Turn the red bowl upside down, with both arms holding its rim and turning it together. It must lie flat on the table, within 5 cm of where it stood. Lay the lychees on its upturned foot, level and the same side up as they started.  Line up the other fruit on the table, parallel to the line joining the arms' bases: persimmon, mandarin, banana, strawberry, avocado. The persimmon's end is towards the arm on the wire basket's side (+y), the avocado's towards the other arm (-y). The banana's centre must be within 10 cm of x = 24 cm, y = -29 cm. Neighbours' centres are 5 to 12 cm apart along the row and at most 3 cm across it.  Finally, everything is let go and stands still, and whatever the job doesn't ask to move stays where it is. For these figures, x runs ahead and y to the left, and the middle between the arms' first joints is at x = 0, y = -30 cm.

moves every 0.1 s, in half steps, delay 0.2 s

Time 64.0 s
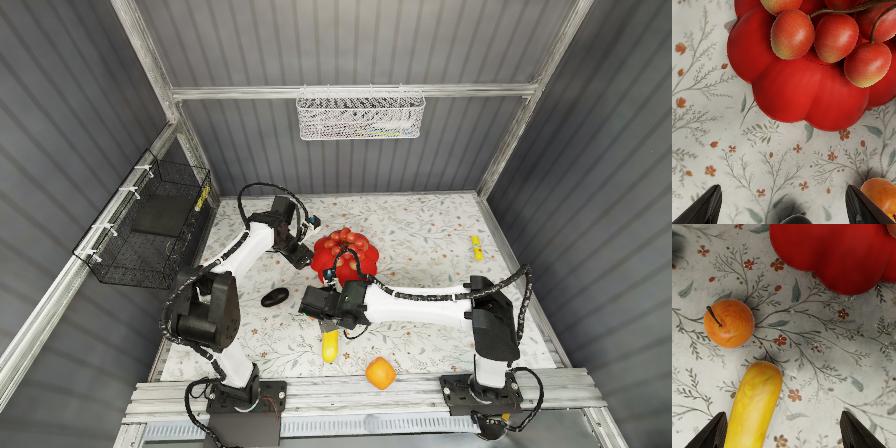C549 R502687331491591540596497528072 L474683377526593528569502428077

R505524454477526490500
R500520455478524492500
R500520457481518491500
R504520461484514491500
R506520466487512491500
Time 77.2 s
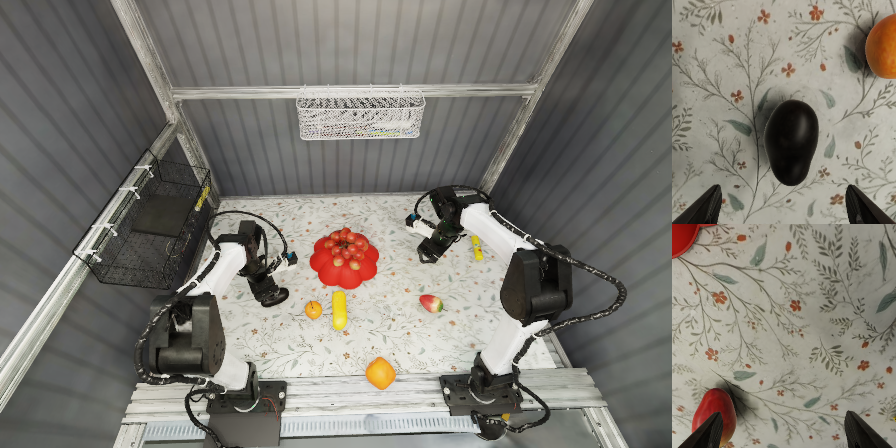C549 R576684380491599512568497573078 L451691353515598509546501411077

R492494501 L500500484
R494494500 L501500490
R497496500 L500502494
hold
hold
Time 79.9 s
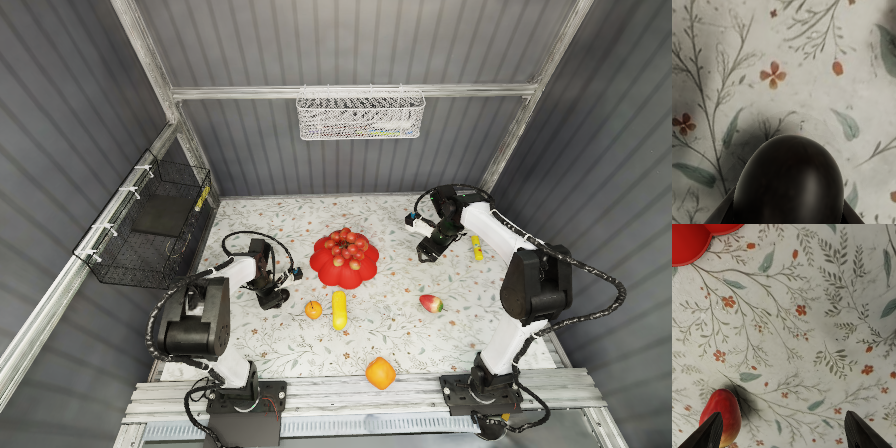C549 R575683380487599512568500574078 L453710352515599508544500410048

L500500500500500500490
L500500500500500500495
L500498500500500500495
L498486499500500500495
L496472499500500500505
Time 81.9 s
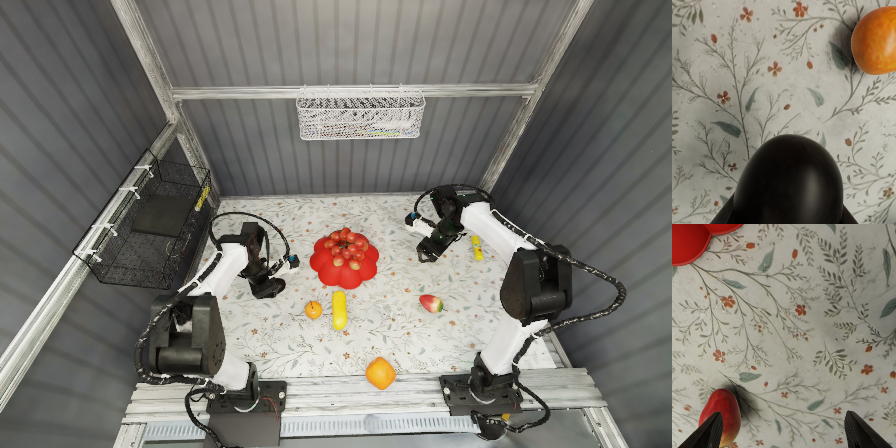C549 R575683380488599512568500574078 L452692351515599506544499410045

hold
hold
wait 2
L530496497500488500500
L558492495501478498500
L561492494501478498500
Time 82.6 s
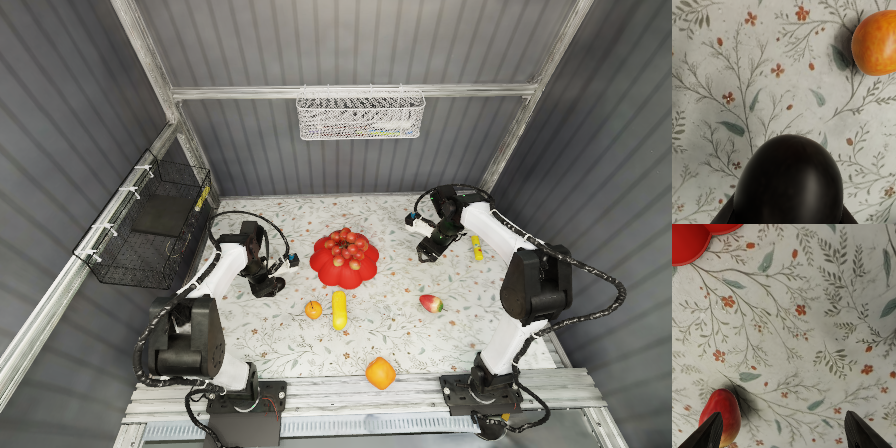C549 R575683380488599512568500574078 L452691351515599508544500410045

L566494491498472499500
L569496494497464500500
L579494495499460502500
L558494500502466501500
L556494506503462500500
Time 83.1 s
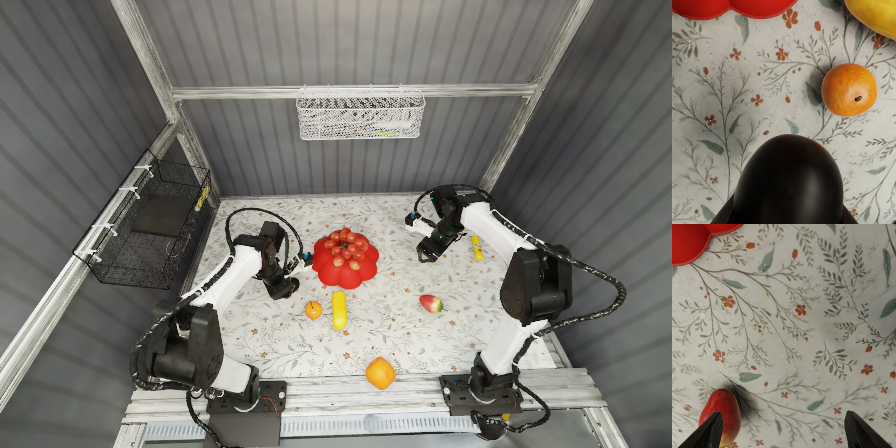C549 R575683380488599512568500574078 L467688348515599508554499416045

L560494507503458500500
L581492504503458500500
L563498507502468501500
L560506507500464503500
L564510506500460503500
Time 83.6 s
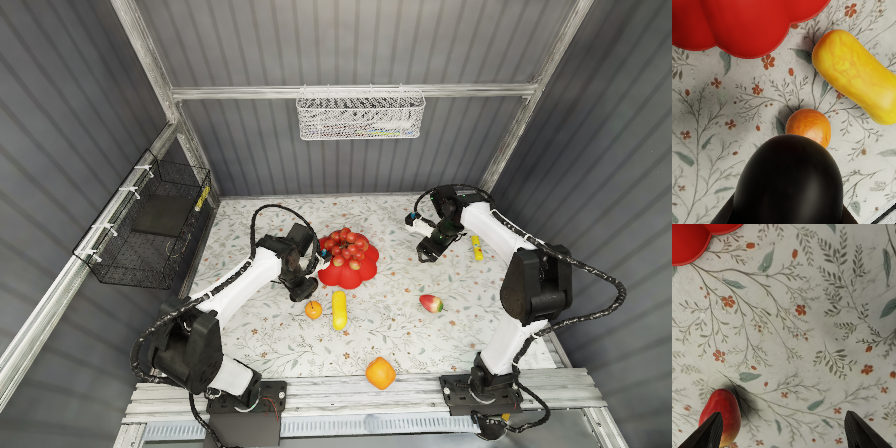C549 R575683380488599512568500574078 L480685347514598511566499425045

L582508503500458503500
L563506504500466500500
L559508506502462501500
L563510504502460501500
L581510502500458503500
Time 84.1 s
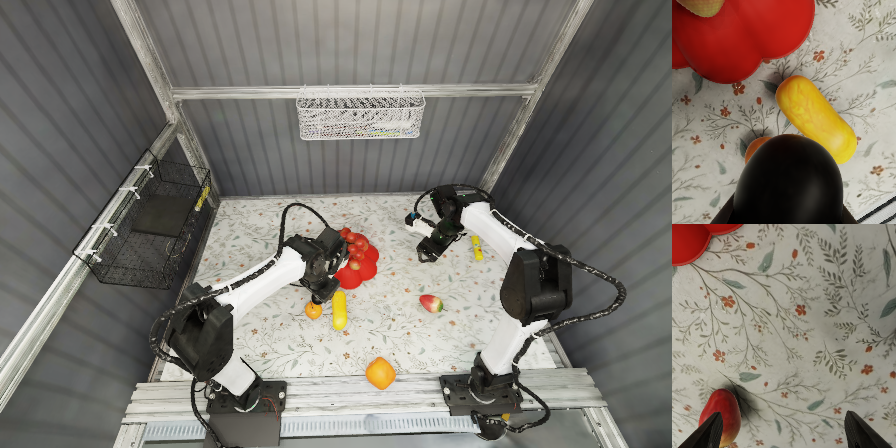C549 R575683380488599512568500574078 L494685346512598512579498439045

L562512499500468503500
L555516500499466504500
L559518499500462506500
L579518500500460506500
L589524493500458506500
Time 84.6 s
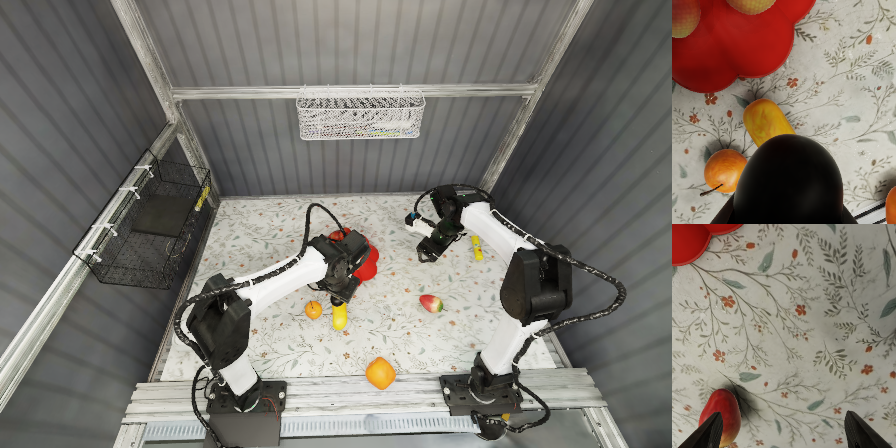C549 R575683380488599512568500574078 L507685345511598514587497452045

L583530493500456506500
L576532495500454506500
L573538495502456507500
L575540494502456507500
L575544494501456508500
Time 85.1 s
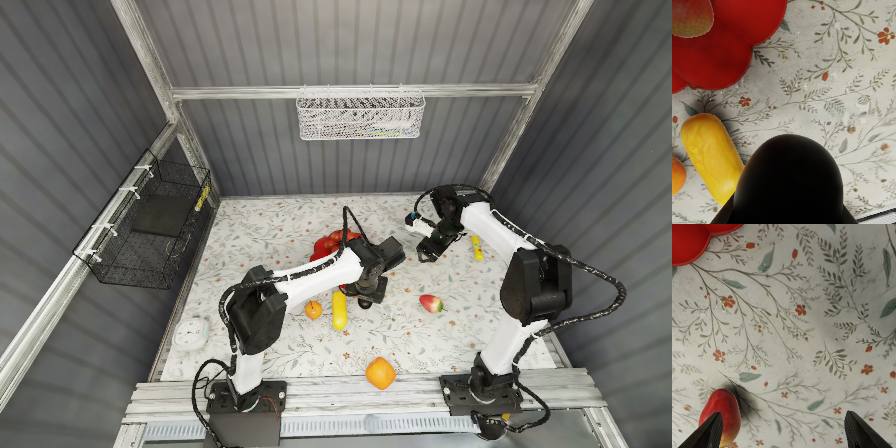C549 R575683380488599512568500574078 L527687344509598515596496473045

L572552494501458508500
L568562493501460508500
L549562492501464511500
L529572494501472511500
L515582498502478510500
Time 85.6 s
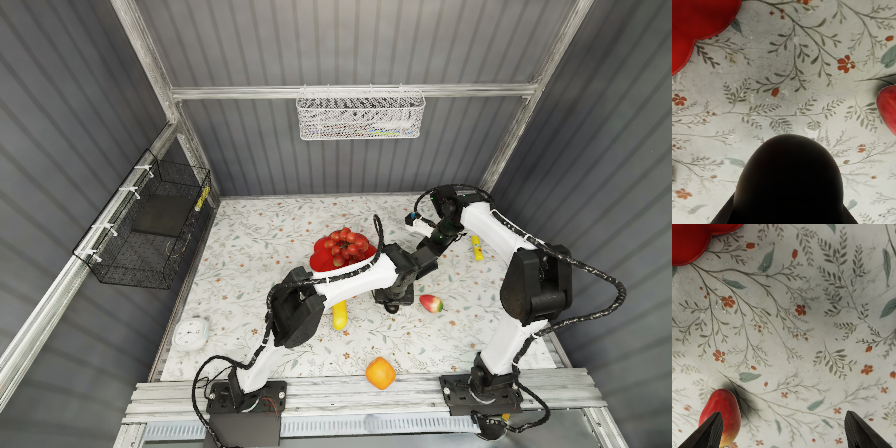C549 R575683380488599512568500574078 L543692343506599516600495492045

L503582500503486508500
L499584502503490508500
L496576502503494508500
L497568503503496508500
L496556502505498510500
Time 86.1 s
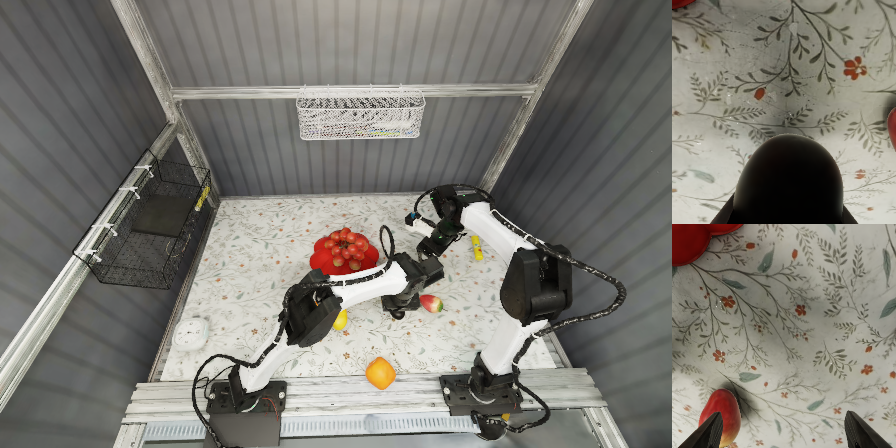C549 R575683380488599512568500574078 L547701342504599515600496502045

L494548500505498510500
L490544499504498511526
L489544498504498511526
L489544498502498510515
L487542497502498513500
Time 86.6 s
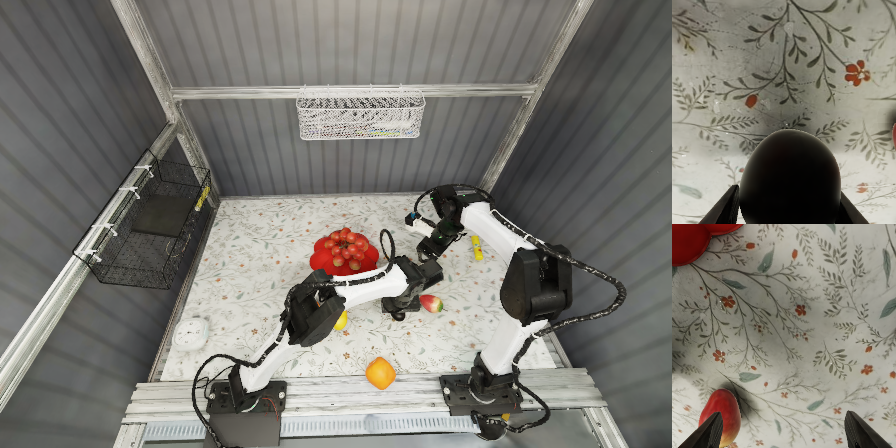C549 R575683380488599512568500574078 L548704343505599516600495502069

L487514491501498511500
L489482485502498510500
L488442471500504506500
L489410461499510504500
L483396440497524503506
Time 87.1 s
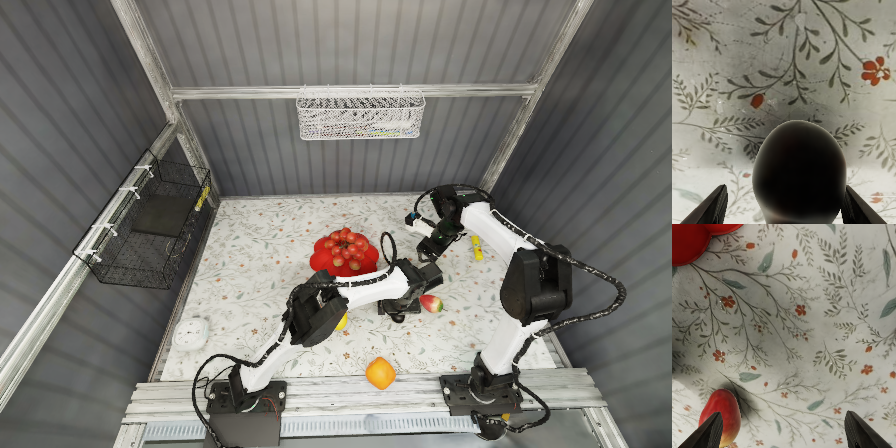C549 R575683380488599512568500574078 L546706341500599515600499502069

L476384424496534499506
L468398411493544499508
L464424405490546502505
L470458428490536505500
L470478428489538506505
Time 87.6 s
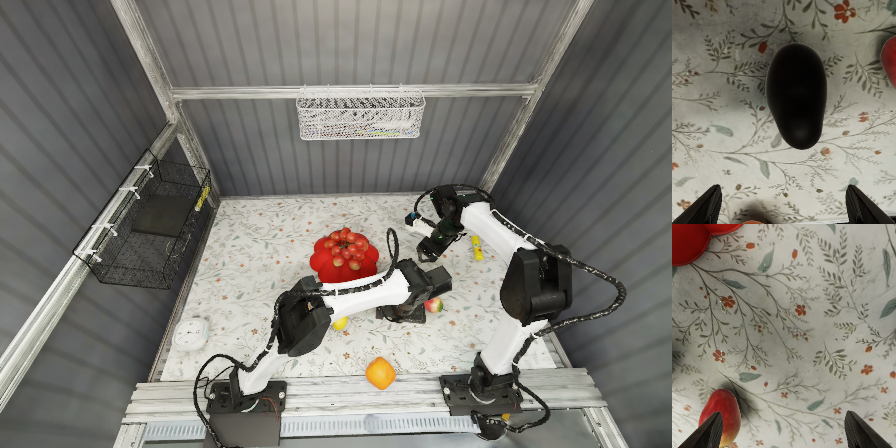C549 R575683380488599512568500574078 L543690328502599514599500483079

L469484423489540504505
L473480437490532502500
L480472429490536496505
L482472429490538494505
L480480440490532496500
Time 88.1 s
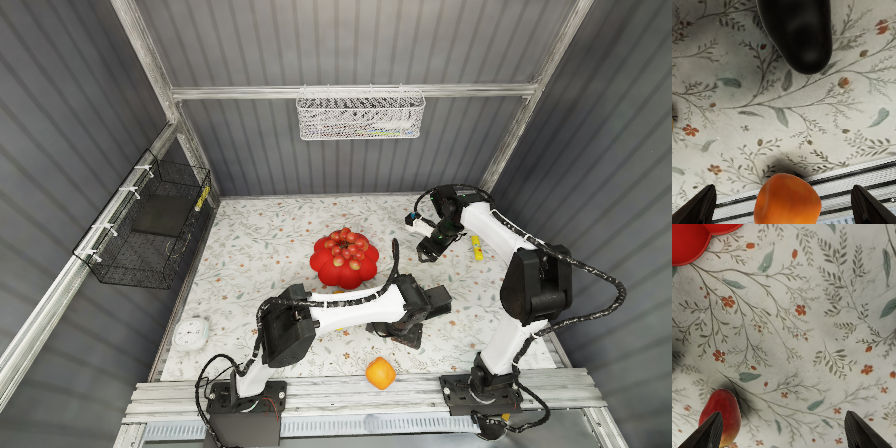C549 R575683380488599512568500574078 L538690317498600508594504465085

L486480440491532495505
L489482445491530495505
L484484446493528496500
L490480451493526496500
L490480460494520495500
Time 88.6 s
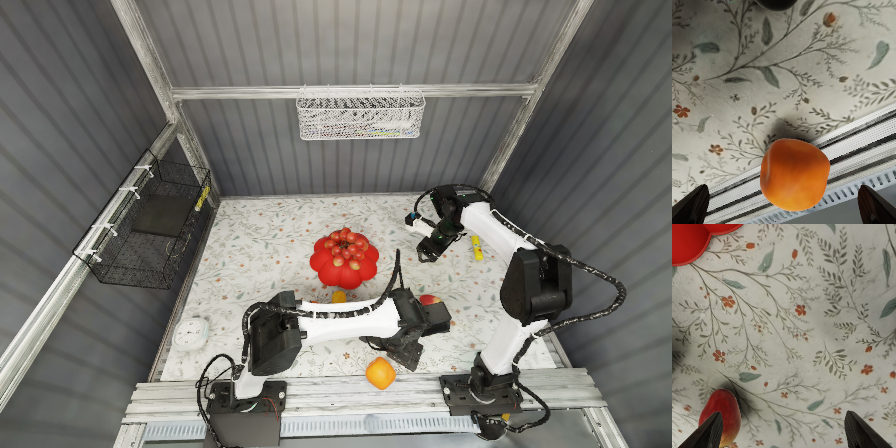C549 R575683380488599512568500574078 L534689306498600504585504448093

L492482467494518495500
L489482470494516495500
L492482472494514495500
L492482472494514495500
L492482472494512495500
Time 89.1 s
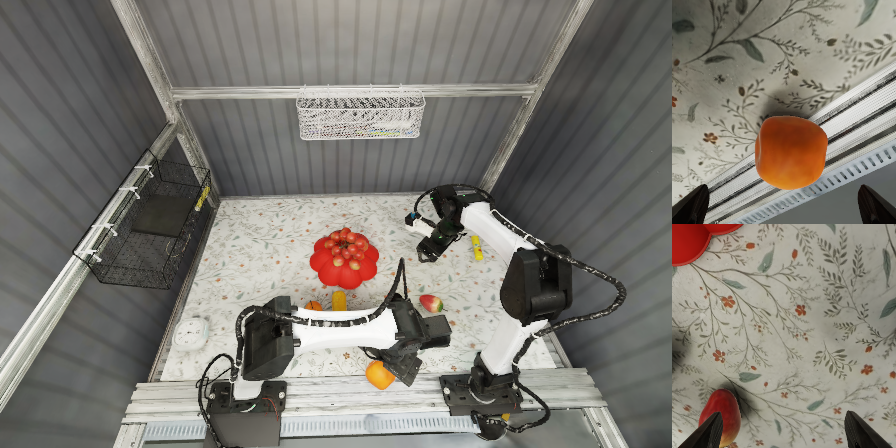C549 R575683380488599512568500574078 L533689300498600502579503438093

L494482473494512495500
L496482480497510495500
L496482486497506495500
L496484489497504495500
L498484490497504495500
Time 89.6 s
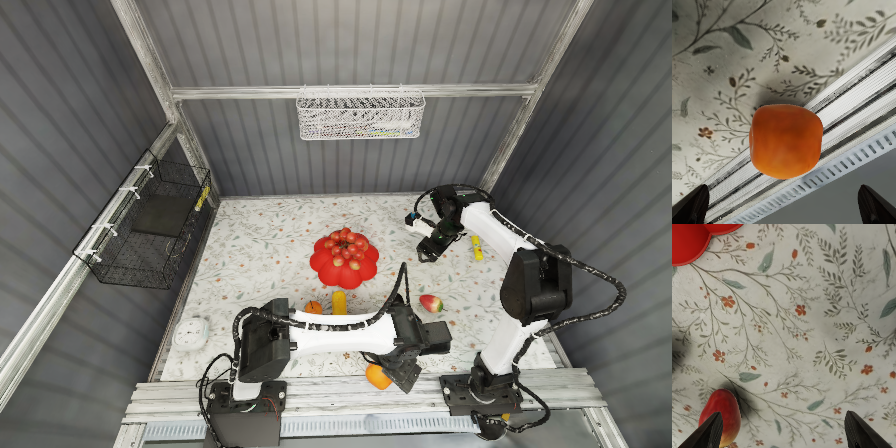C549 R575683380488599512568500574078 L532689297498600501576502435093

L498482490497504495500
L499484492497504495500
L498490493
L497498497
L498504499
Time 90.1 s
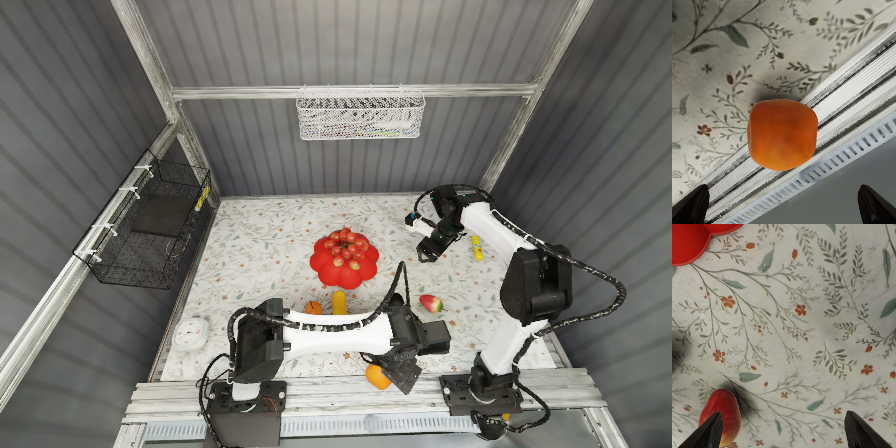C549 R575683380488599512568500574078 L532687296501600500575499434093

hold
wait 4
L500528503502504501500
L500554503502508501500
L503578505500510500500
L512588508501512498500
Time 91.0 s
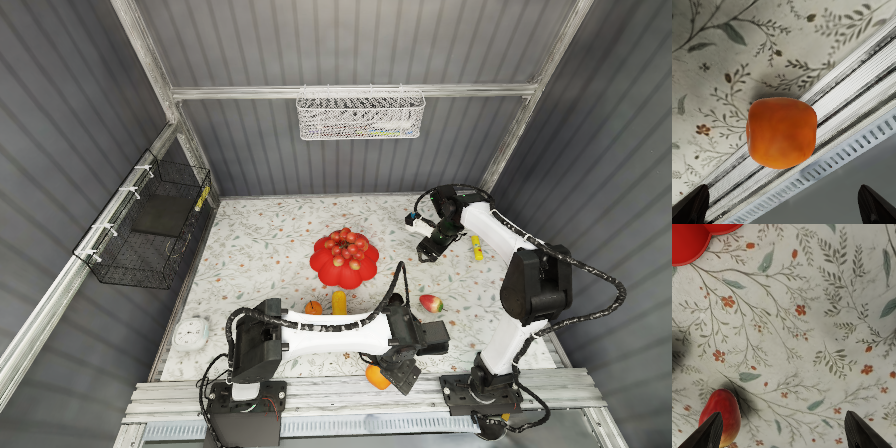C549 R575683380488599512568500574078 L531688296500600499574499433093

L519566509501508496500
L522564506501506496500
L520564507501504496500
L516562506
L510558506
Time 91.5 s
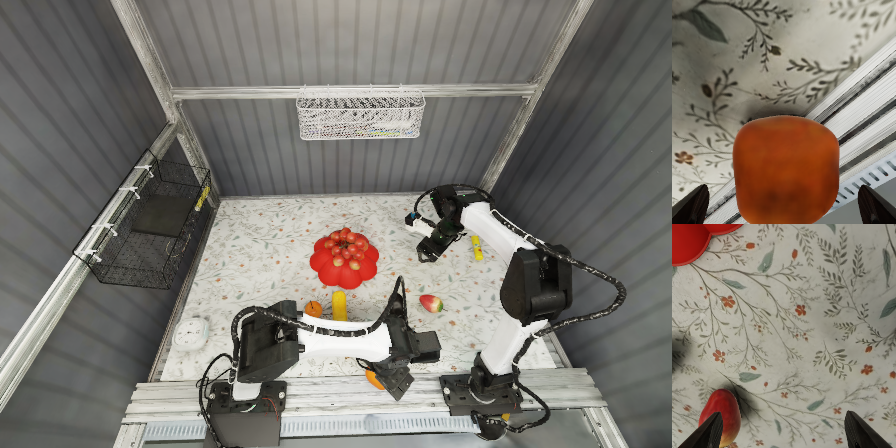C549 R575683380488599512568500574078 L530701296499600499570500428093

L512536505500500497495
L513520506501500496495
L512512505500498497490
L506512505500498500490
L502512504500498500490
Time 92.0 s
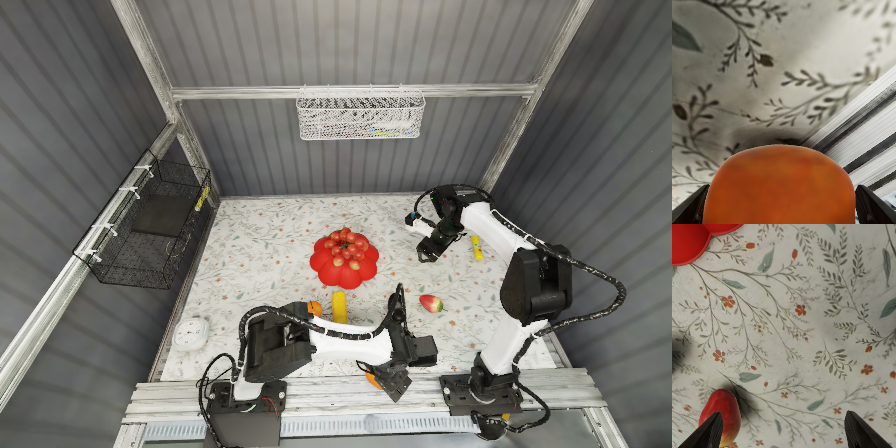C549 R575683380488599512568500574078 L531708296500600499569499427085

L502512504502498501490
L500512503500498503490
L500508503500498503490
L500506503500500500490
L500502503500500500490
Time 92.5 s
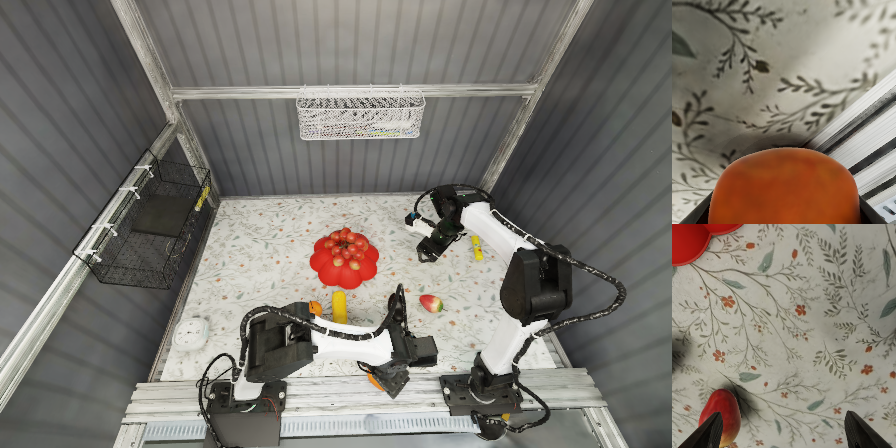C549 R575683380488599512568500574078 L532709296500600499569499427067

L500502503500500500490
L500502503500500500495
L500502503500500500495
L500488503500500500495
L500472503500500500505
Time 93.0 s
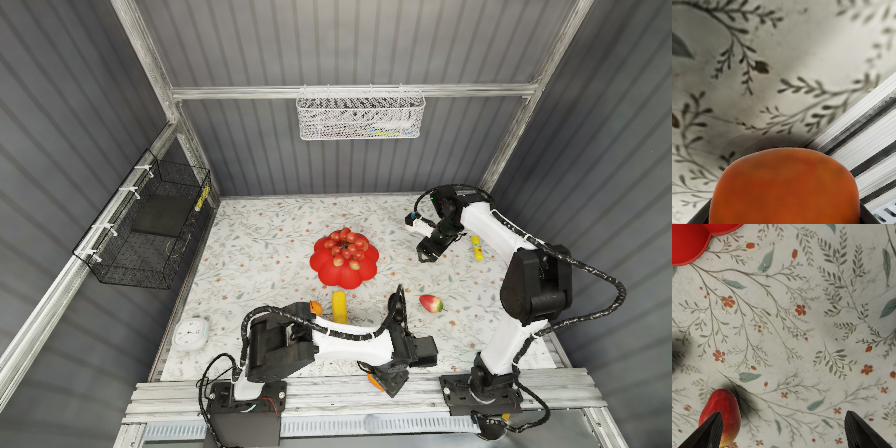C549 R575683380488599512568500574078 L532709296500600499569499427064

L500446503
L502424501
L502392501
L498370499
L493390499
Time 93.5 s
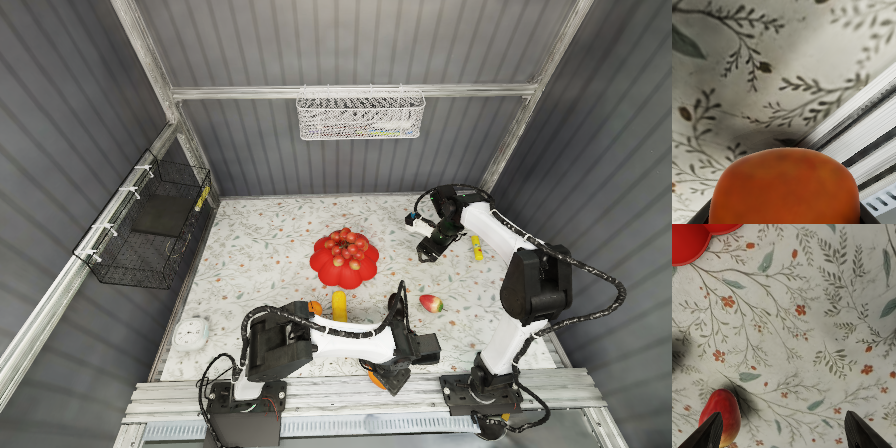C549 R575683380488599512568500574078 L533704296499600499569500428064

L487422497
L480456496
L484470497
L494470498
L498470499
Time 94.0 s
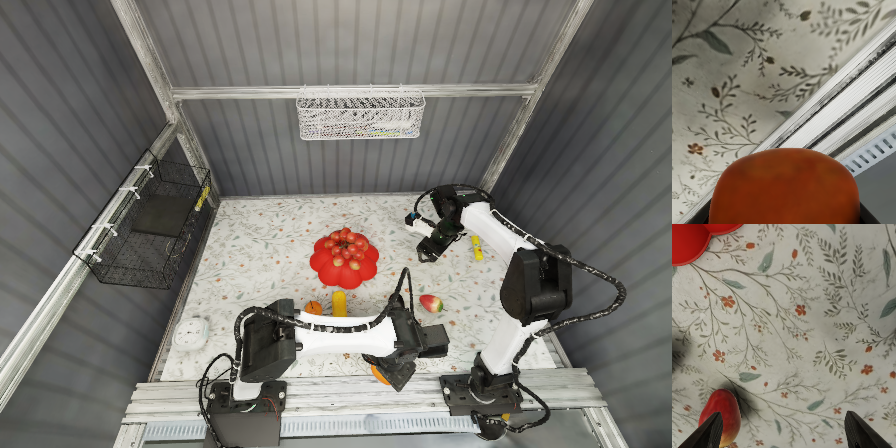C549 R575683380488599512568500574078 L532693296499600499569500428064

L501472498
L503474500502500494500
L503484500
L503496500
hold
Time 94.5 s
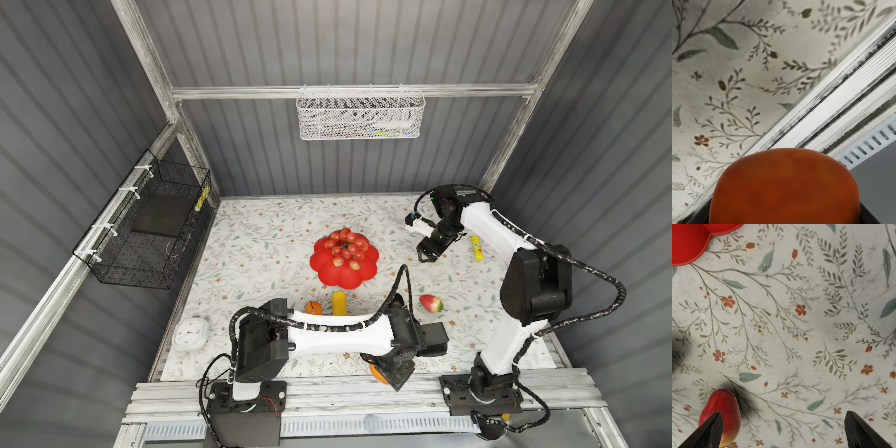C549 R575683380488599512568500574078 L532690296500600499569499428064

L500504500
L500504500
L500504503
L500504503
L502504501
L500504500
L500504500
L500504500
L476504516500496500500
L450504530500494500500
L448504529
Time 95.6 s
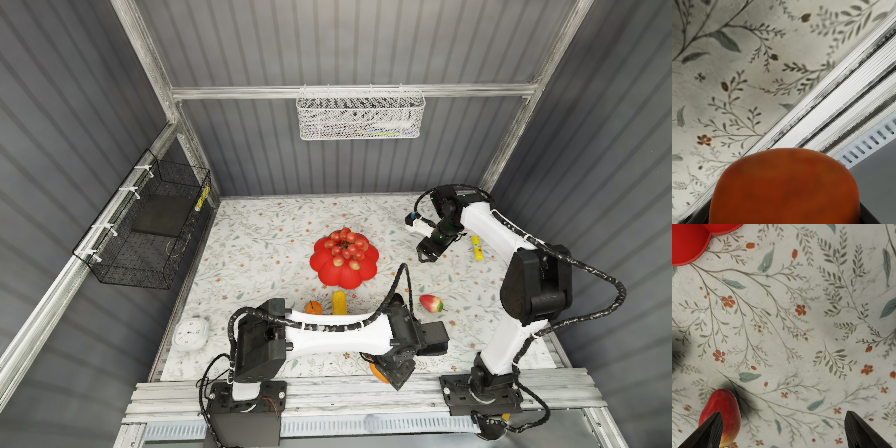C549 R575683380488599512568500574078 L532689297500600500569499428064

L443494538500494497500
L442492539500494494500
L428498543500494497500
L422498546500494497500
L425498543500496497500
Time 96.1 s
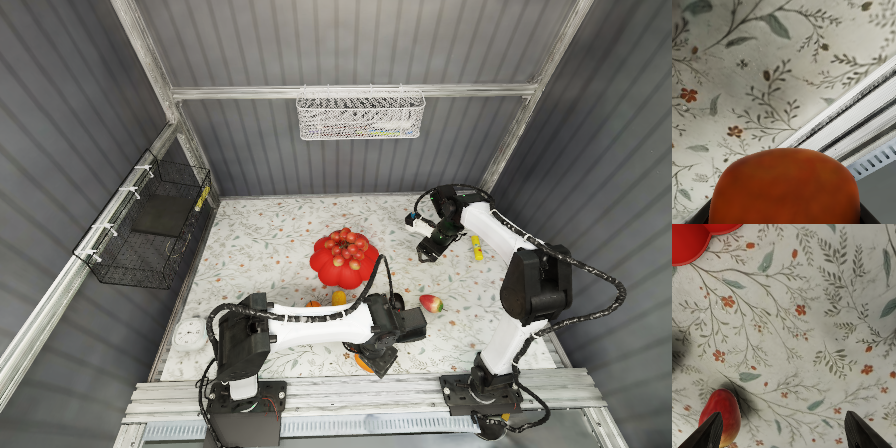C549 R575683380488599512568500574078 L521690303499600499574500433064

L426500542500498497500
L425500543500498497500
L425502543500498497500
L426502542501498498500
L425502541501498498500
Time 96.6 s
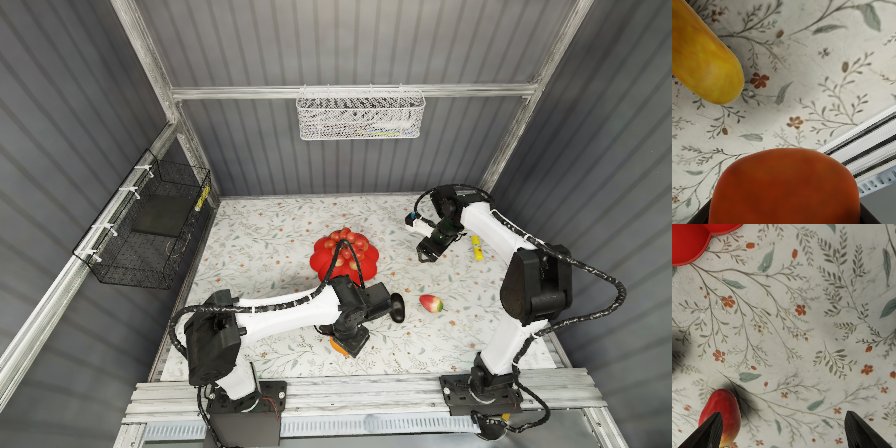C549 R575683380488599512568500574078 L504690314499600499580500440064

L423502542501500498500
L422504541501500498500
L422508541501500498500
L423510539500500500500
L426512539500502500500
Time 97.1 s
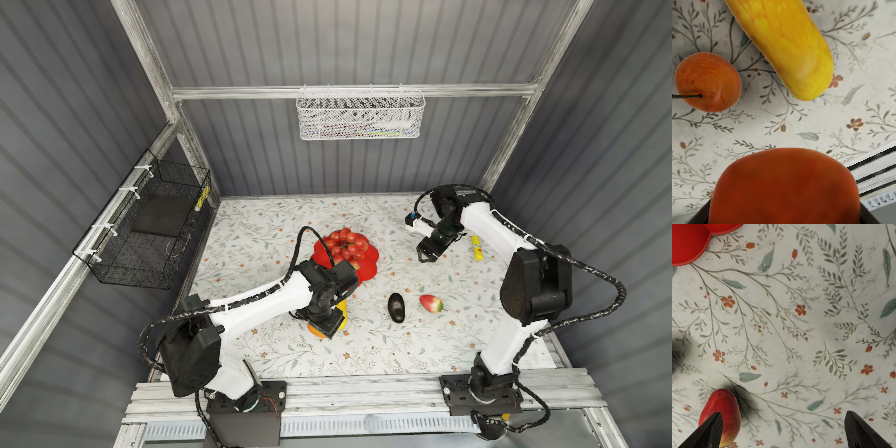C549 R575683380488599512568500574078 L490689323500600500584500445064

L426514539500502500500
L425516538500502497500
L426518539501502498500
L430526537503502497500
L436536537503504497500
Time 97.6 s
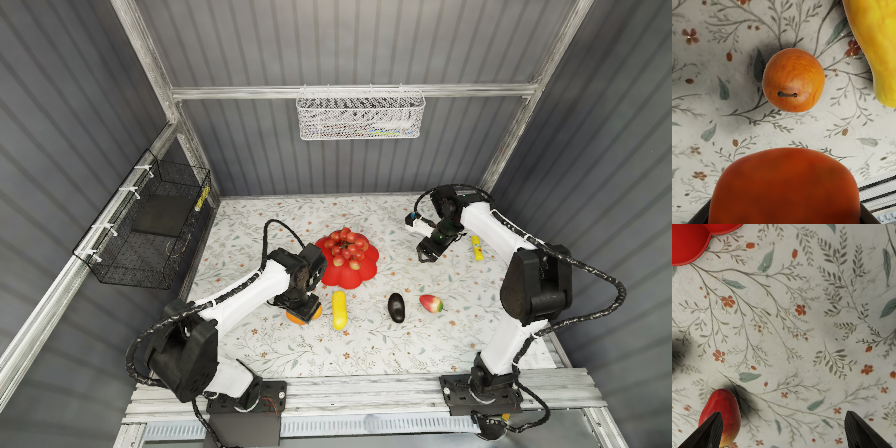C549 R575683380488599512568500574078 L474691333499600499588501452064

L445540532
L466560524500506497500
L483582514500508497500
L495568506500508497500
L499554507503506497500
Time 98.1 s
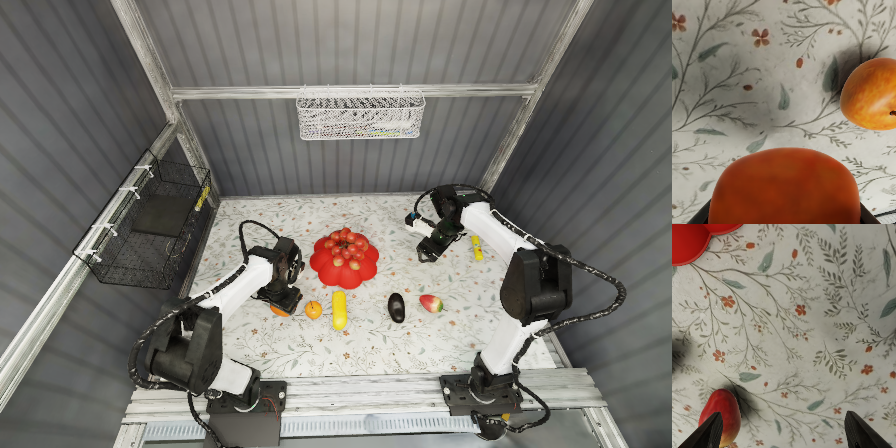C549 R575683380488599512568500574078 L462700339499600499589500455064

L505540512507504495500
L502534507504504495500
L500530500
L500520500500502497527
L501514498500502497527
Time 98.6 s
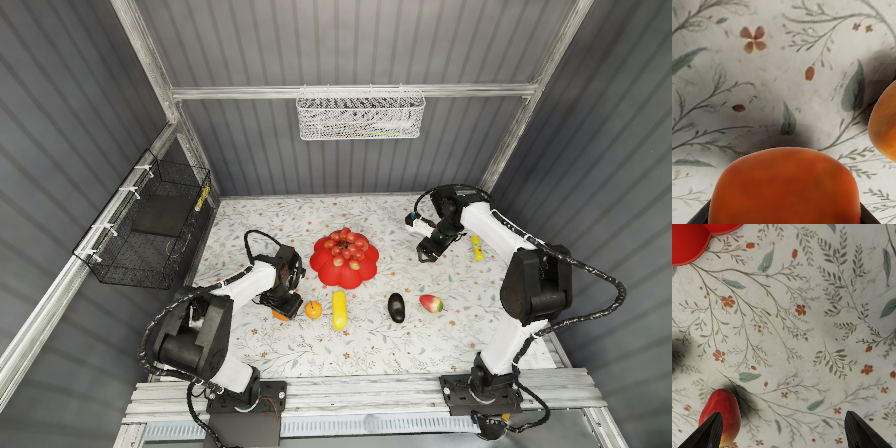C549 R575683380488599512568500574078 L461706340499600500588501453064

L500514494498502499517
L499512492
L498486490
L499458489
L501428493500502497500
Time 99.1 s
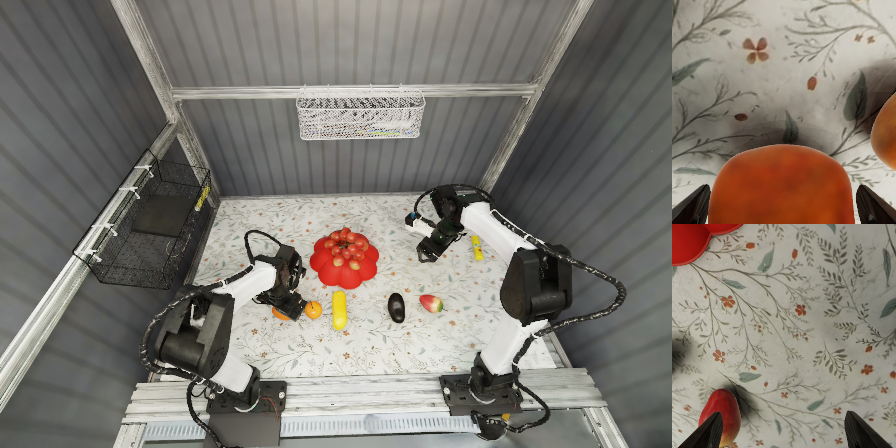C549 R575683380488599512568500574078 L462707341499600501588501453091

L504404501505502494500
L504416501505502491500
L505420494504504490500
L505422491503504487500
L511414496506504484500
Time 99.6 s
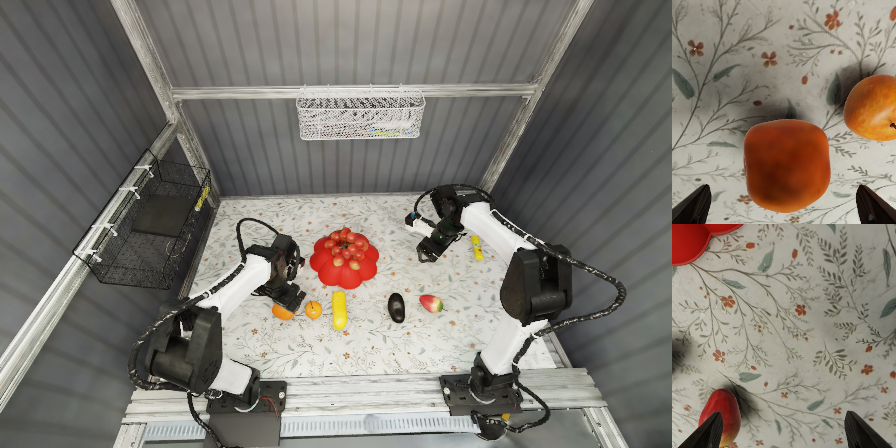C549 R575683380488599512568500574078 L462694343501600505588502453091

L513404501511506481500
L517402502511506481500
L517408499511506481500
L520408501514508478500
L520408504517508475500
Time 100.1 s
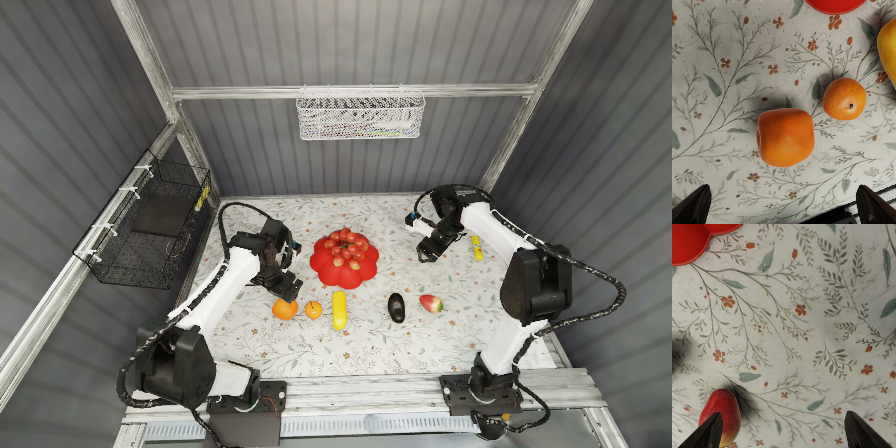C549 R575683380488599512568500574078 L463676345508599513587499451091

L520418504517508475500
L523440510523512470500
L528462514529514470500
R501508474498502496500 L530478521536516468500
R502514449495502493500 L533486526542518467500
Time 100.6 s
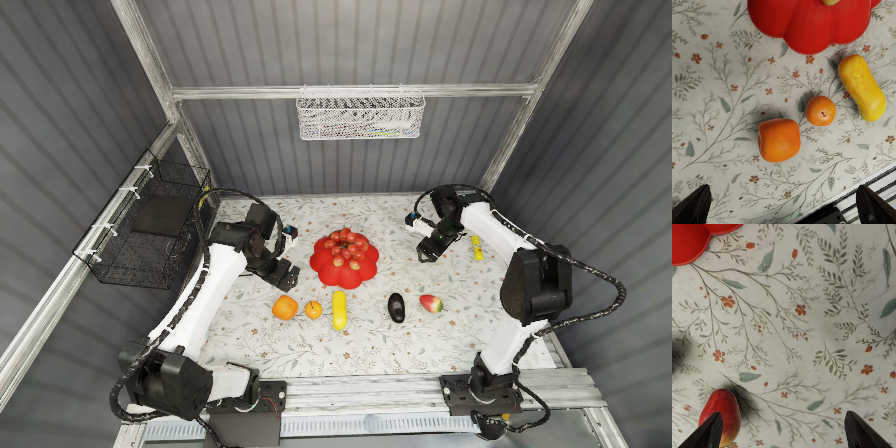C549 R575683380488599512568500574078 L465663347521595524586494449091

R505514425492504491500 L531500532543520469500
R503500420496506489500 L529508536545520470500
R500492433499506492500 L529508536542520476500
R501496435499506492500 L529510536544518477505
R504500440499506492500 L528508535542518479505
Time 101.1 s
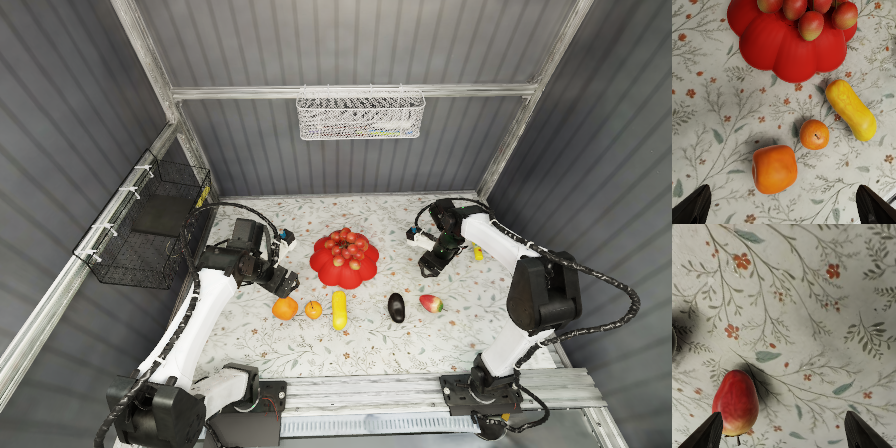C549 R576688366493600504569502572078 L467668348535586537581492442091

R504502440497506492500 L522508533541516480500
R502498452499506492500 L522502533539516483500
R501494472501504496500 L520488528532514485500
R501494474501504496500 L520486526529512488500
R501494477 L517486523526510488500
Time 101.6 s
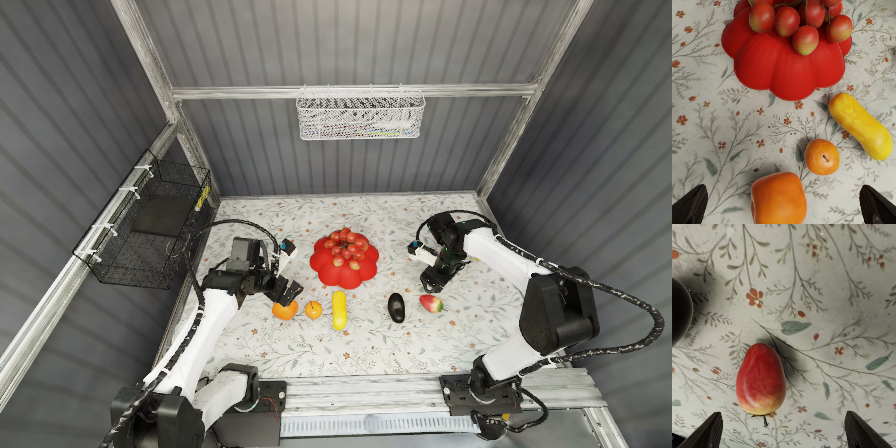C549 R577690357497600502571501571078 L468675350543578546577495437095

R501496474501502496500 L515494516525510490500
R500494476 L514494515523510488500
R500494479501502496500 L514492515522510490500
R500494479 L514490515522510490500
R501494480 L514490515522510490500
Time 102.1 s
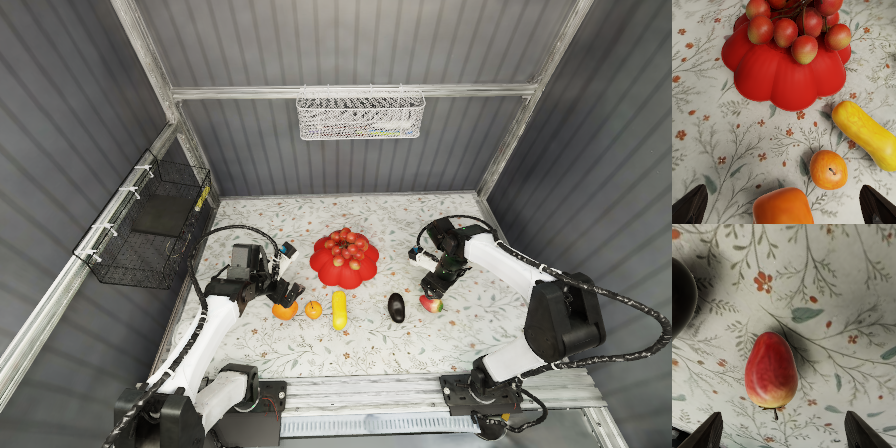C549 R577691352499600500572501569078 L469677352546573551576497435095

R500494482 L512490513521510492500
R501492487 L512484511518508492500
R498490493 L512480511517508493500
R498490496 L511480509515508492500
R498490496 L512482508514508493500
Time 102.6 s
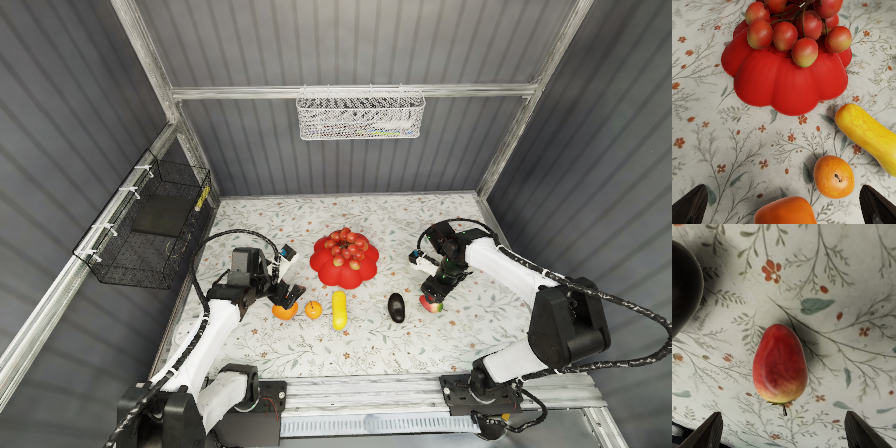C549 R577692350499600500573501569078 L470679353548569553575499434095

R498490496 L512484505511508494500
R500490497 L510484504510506495500
R500492497 L506490502507504495500
R501496496 L504496501
L500500500
